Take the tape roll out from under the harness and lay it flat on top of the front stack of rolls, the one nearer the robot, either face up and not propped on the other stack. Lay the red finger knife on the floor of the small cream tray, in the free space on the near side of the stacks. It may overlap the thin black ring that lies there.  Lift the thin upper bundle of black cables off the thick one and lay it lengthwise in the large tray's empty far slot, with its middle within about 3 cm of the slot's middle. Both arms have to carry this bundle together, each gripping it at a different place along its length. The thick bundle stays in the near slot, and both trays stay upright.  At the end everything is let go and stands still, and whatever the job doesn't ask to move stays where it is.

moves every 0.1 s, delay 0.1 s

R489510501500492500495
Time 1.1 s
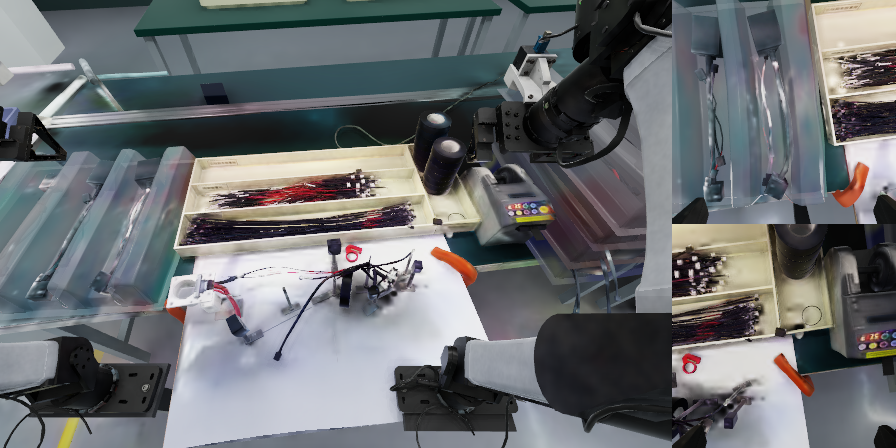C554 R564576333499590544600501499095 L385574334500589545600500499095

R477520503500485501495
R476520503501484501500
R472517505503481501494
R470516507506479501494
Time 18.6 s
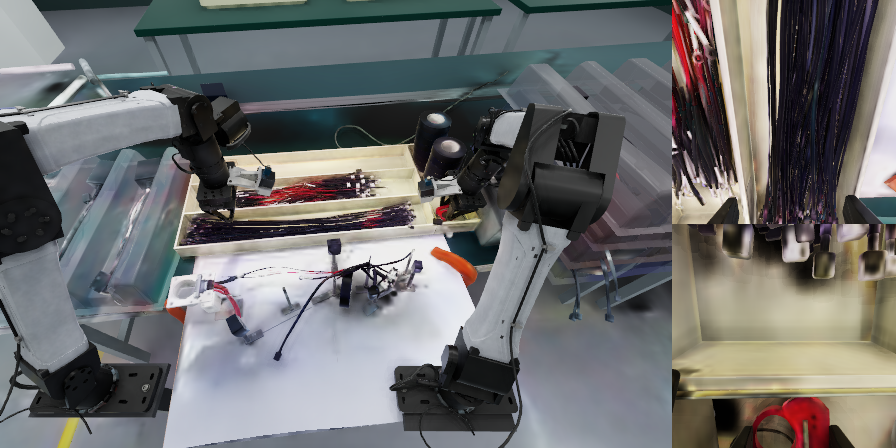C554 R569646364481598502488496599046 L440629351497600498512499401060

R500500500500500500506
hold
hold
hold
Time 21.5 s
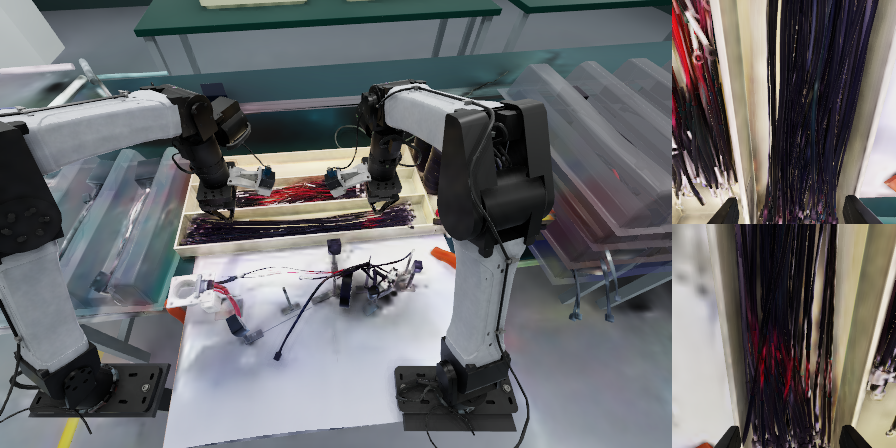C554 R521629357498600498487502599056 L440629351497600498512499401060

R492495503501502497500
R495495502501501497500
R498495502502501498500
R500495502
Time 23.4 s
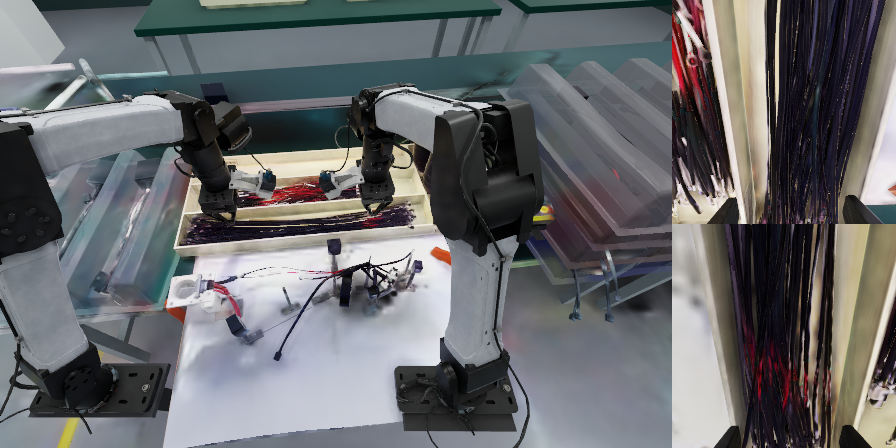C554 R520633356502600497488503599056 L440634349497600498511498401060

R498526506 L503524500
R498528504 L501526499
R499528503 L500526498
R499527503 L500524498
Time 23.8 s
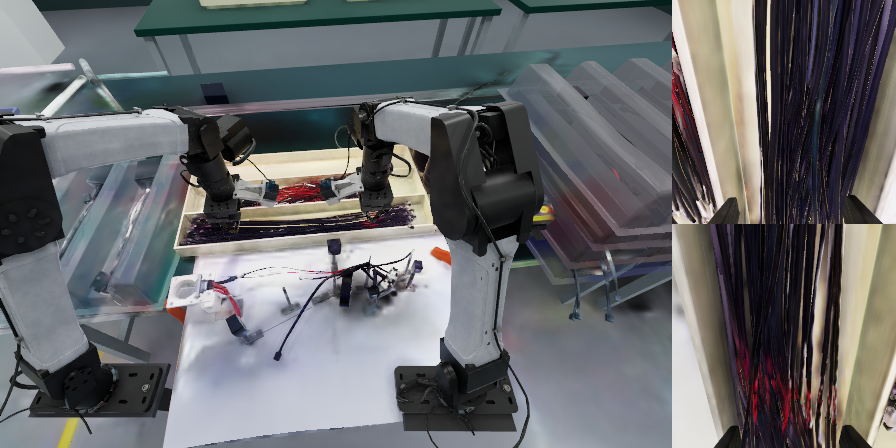C554 R520637357501600500489500599056 L440639350498600500511500401060

R499525502 L500523497
R499522502 L499522496497499501500
R500521500 L499521495497499502500
R500521500 L498520495497499502500
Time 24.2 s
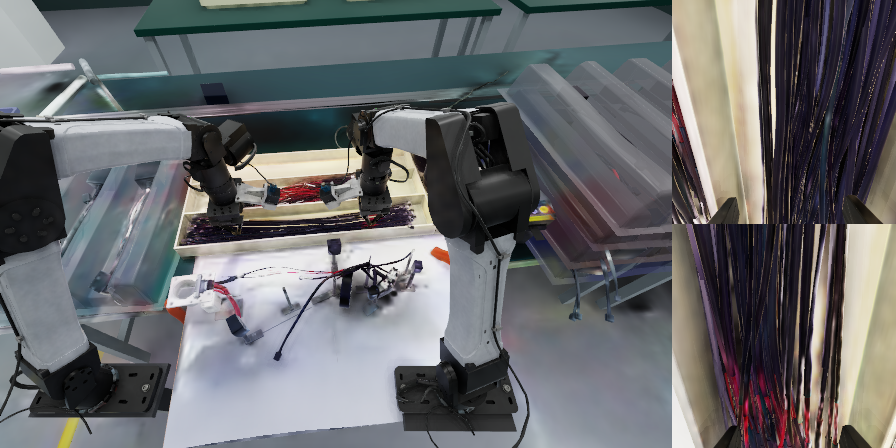C554 R519641358500600501489499599056 L441641351499600501511501401060

R500521499 L498520494497499502500
R500521499 L498521493497499502500
R501519498 L498519493497499502500
R501517498 L497517493496499502500
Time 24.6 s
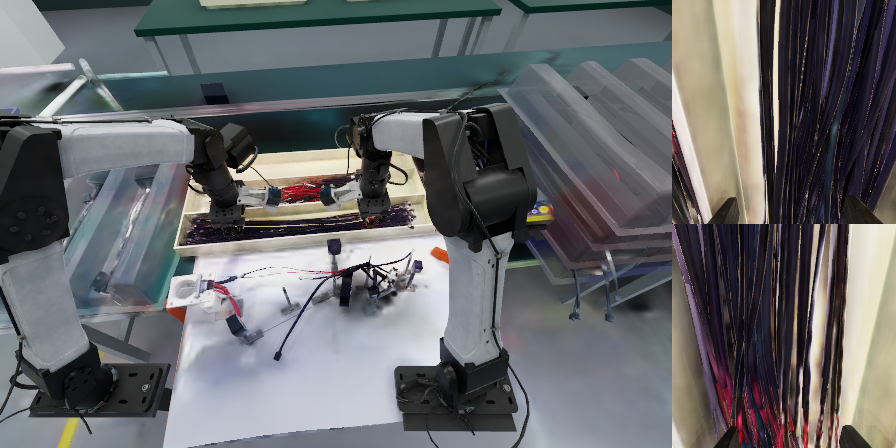C554 R519643358500600501489499599056 L441644351499600502511502401060

R501515498 L498514493497499502500
R501514498 L498513493497499502500
R501514497 L498513493497499502500
R501514497 L497513493497499502500
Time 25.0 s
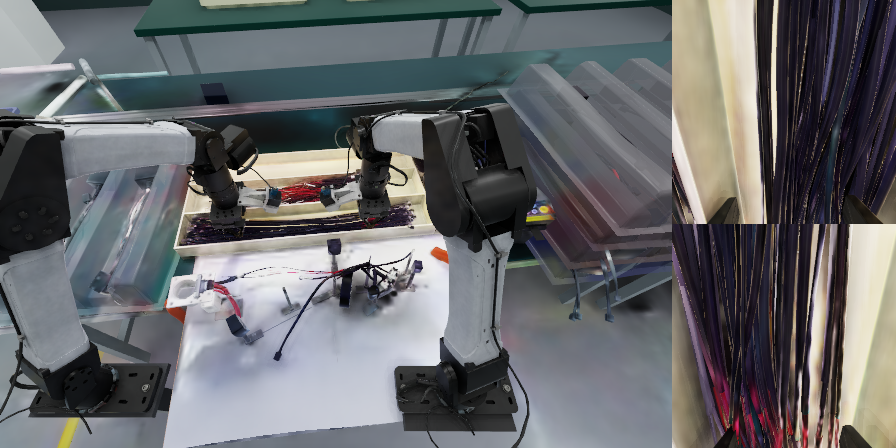C554 R519644358500600501489499599056 L441644351499600501511501401060

R501512497 L497511494497500502500
R500506499 L498507496
L499502499
hold
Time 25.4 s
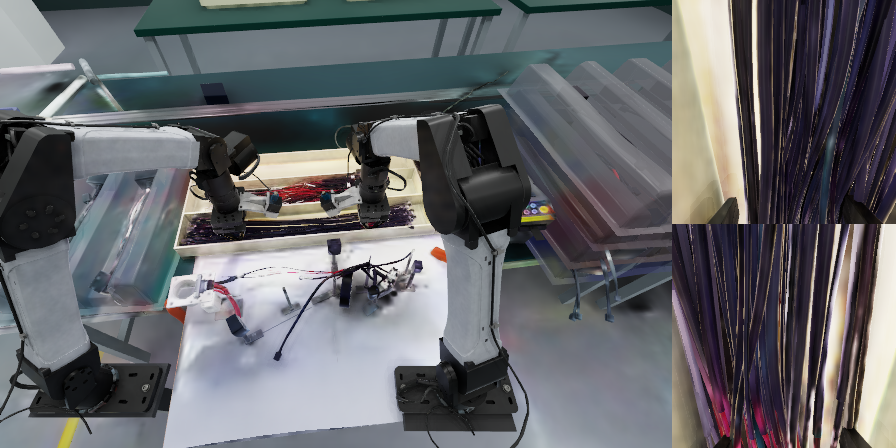C554 R520646357501600499489501599056 L440647349498600499512499401060

hold
R500500501500500500495 L500500499500500500495
R500500501500500500495 L500500499500500500495
R500500501500500500494 L499500500500500500494
R500500501500500500494 L499500500500500500494
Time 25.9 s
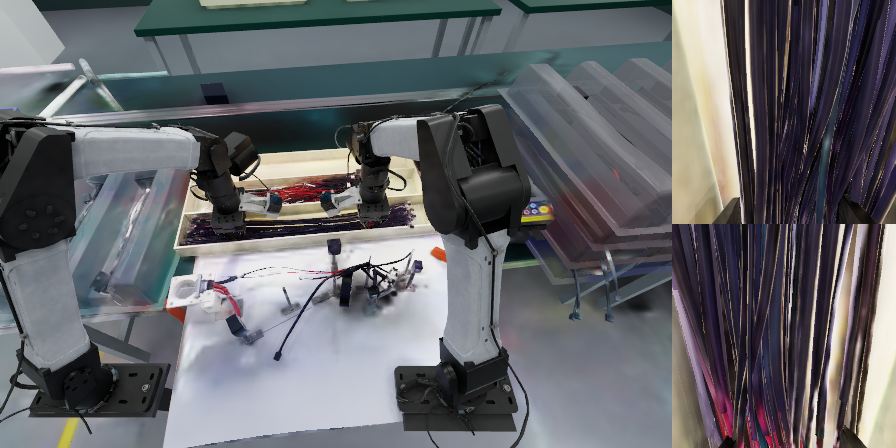C554 R520647357501600499489501599051 L441647349498600499511499401054

R500500501500500500494 L499500501500500500494
R500499501500500500494 L500500501500500500494
R499499501500500500494 L500499501500500500494
R499499501500500500494 L500499501500500500494
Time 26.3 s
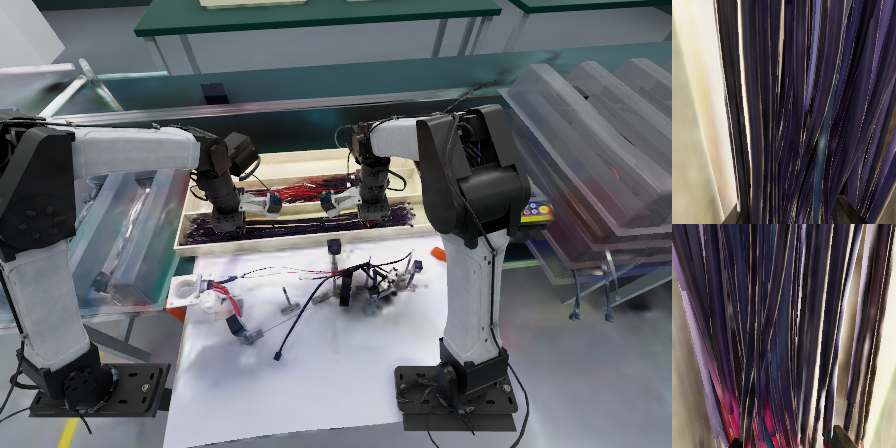C554 R520647357501600498489502599042 L440647349497600498511499401046

R499499502501500500494 L500500501500500500494
R499499503501500500494 L500499502500500500494
R499498503501500501494 L500500502501500500494
R499499503501500501494 L501499502501500500494
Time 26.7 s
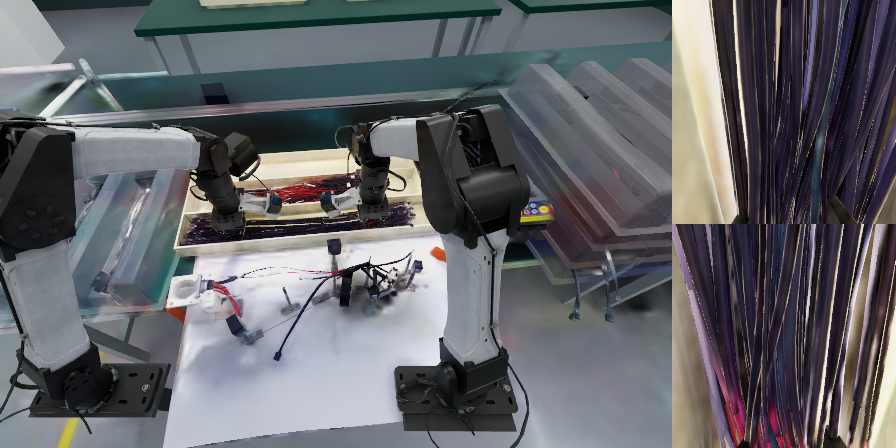C554 R520647357501600498489502599034 L440647349497600498511498401037

R499499503501500500494 L501500502501500500494
R500499502501500500494 L500500502501500500494
R500499501501500500494 L500500502501500500494
R500500501500500500495 L500500502501500500494
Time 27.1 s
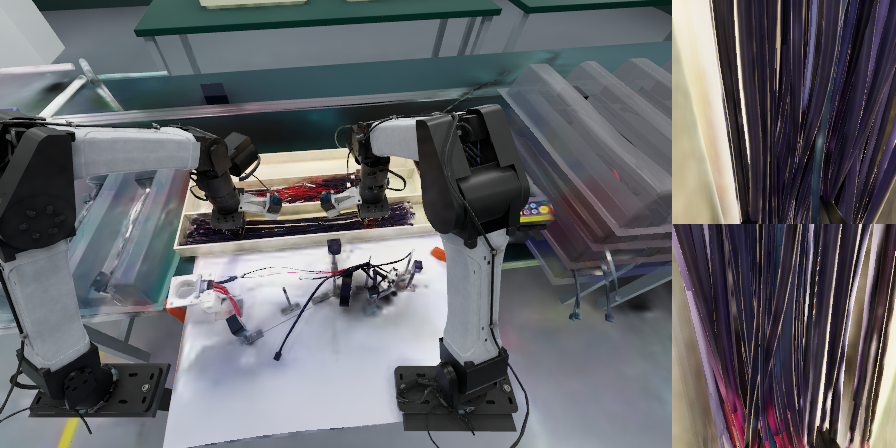C554 R520647357501600498489502599029 L440647349497600498511498401029

R500499501500500500495 L500500501500500500494
R500499501501500500507 L500500501500500500494
L501500501500500500494
L501500501500500500494
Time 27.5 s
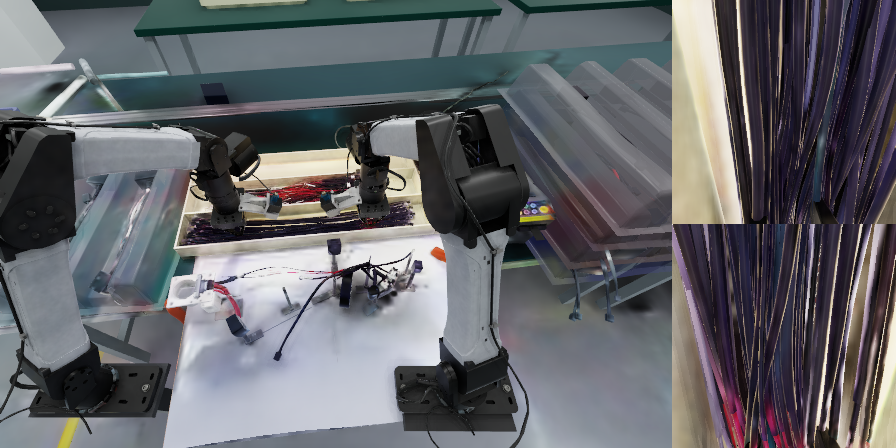C554 R520647357501600498488502599029 L440647349497600498511499401023

L501499501500500500495
L500499501500500500495
R500492500 L500492500500500500507
R500485499 L500484500
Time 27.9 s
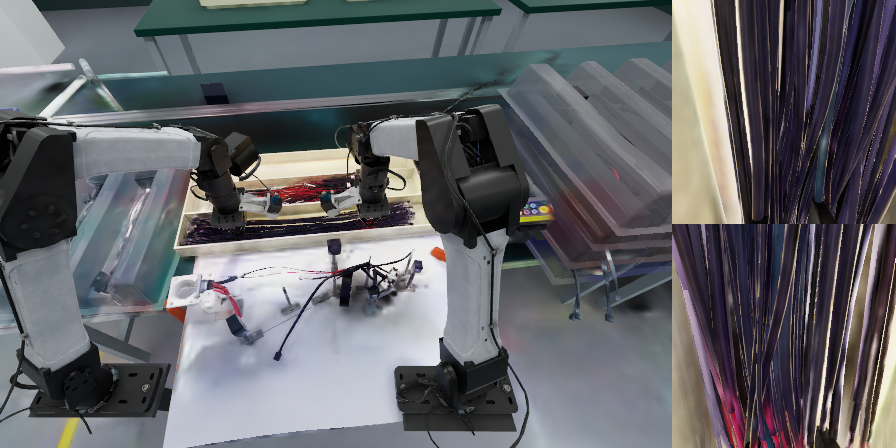C554 R520647357502600498488502599029 L440647349497600499511499401023

R500462499 L500462499
R500441499 L501442498
R500447497 L501449496
R500462493 L500464492
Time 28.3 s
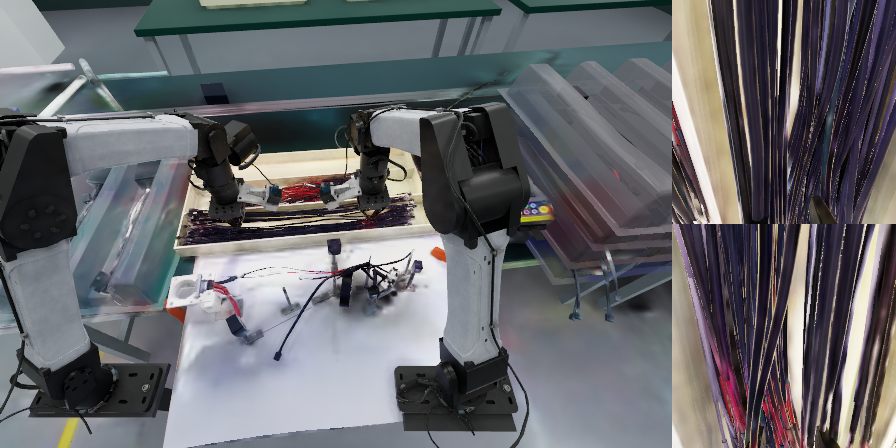C554 R520637360503600501488499599029 L441638352495600500511501401023

R499480488497501502500 L499479488498499498500
R499489488496501502500 L499487487497499498500
R499490490497501502500 L499487489498499498500
R499490491497501502500 L500487491
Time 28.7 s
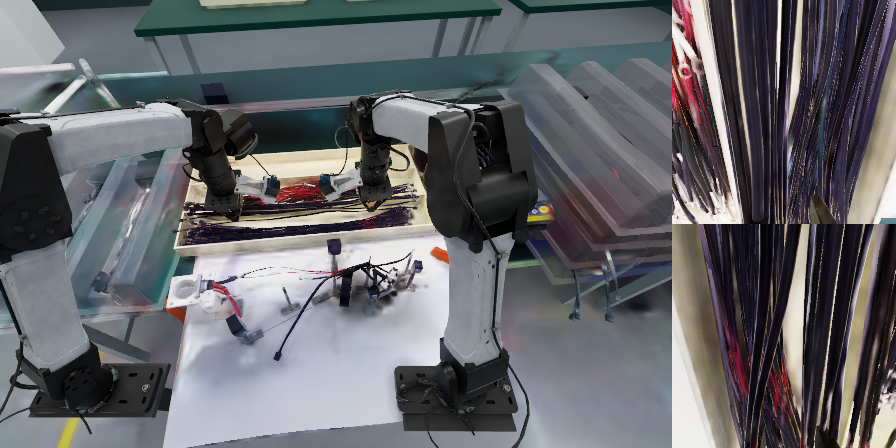C554 R520634359503600500488500599029 L440636351496600499511499401023

R499490493 L500488493
R500491496 L500490495
R500494497 L501495497
R500498499 L501499498
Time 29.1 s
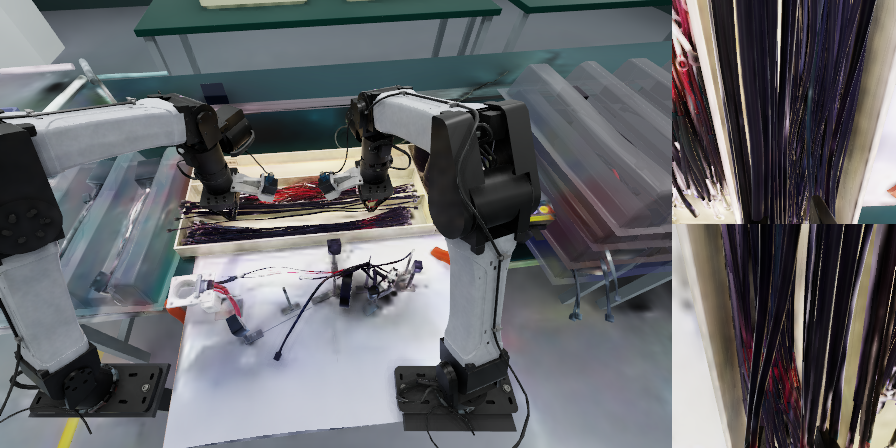C554 R519631358501600499488501599029 L440632350497600499511499401023

R500501500 L501503499
L501503500
R500502501 L501503500
R500502502 L501502501
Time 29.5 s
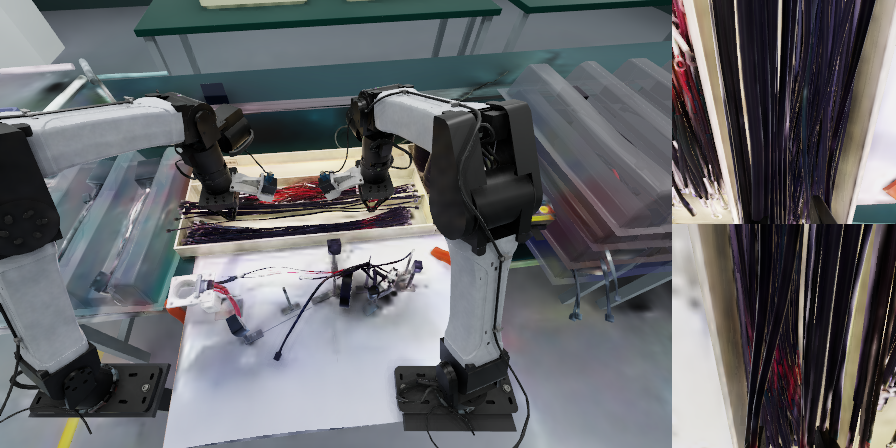C554 R519631357501600498488502599029 L440632349497600498511498401023

R499502502 L501502501
R499502502 L501502501
R499502501 L500502501
R500502502 L500501501
R499502501 L501501502
R499502501
hold
R499500516505500501500 L500498517505500500500
R499497531509500501500 L499496532509500501500
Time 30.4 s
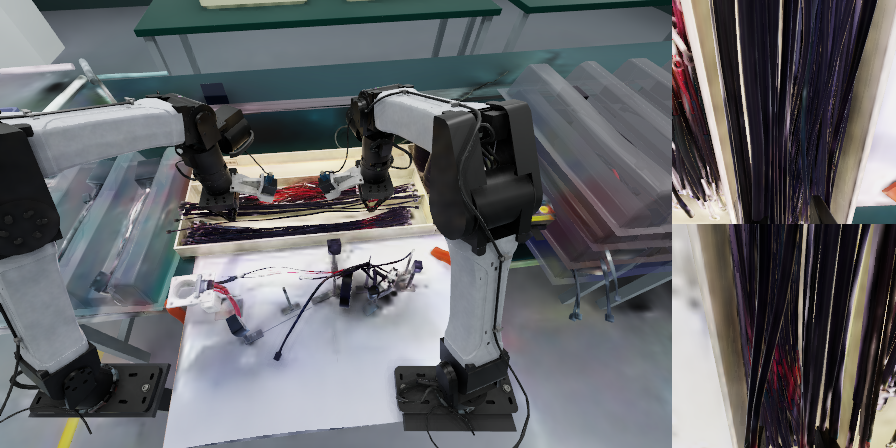C554 R519631357501600499488502599029 L440632349497600498511499401023

R498496541511500501500 L499495543512500501500
R496497550513500502500 L500496551514501501500
R496501551513500502500 L499500552513501501500
R496502548512500502500 L499501550512501502500
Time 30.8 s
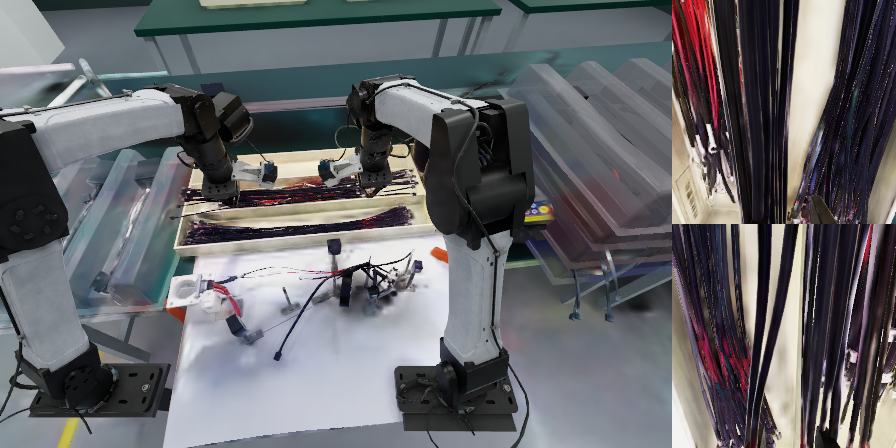C554 R519629369500599510488490599029 L440630361496599510512511401023

R496503550512500501500 L500502551512501501500
R496503552512500501500 L499503553512501501500
R496505551512499501500 L499504551512501501500
R496507551511500501500 L500507552511502501500
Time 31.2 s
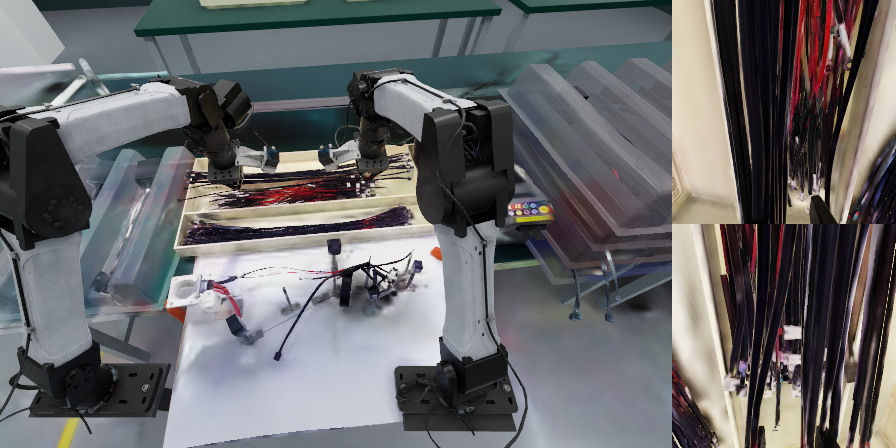C554 R518628383499598521488479597029 L439629375494598521512522403023

R497508551511499501500 L500508553511502501500
R497508550510499501500 L500508552510502501500
R496517545508499501500 L500517547507502501500
R496524539505499501500 L500523541505502501500
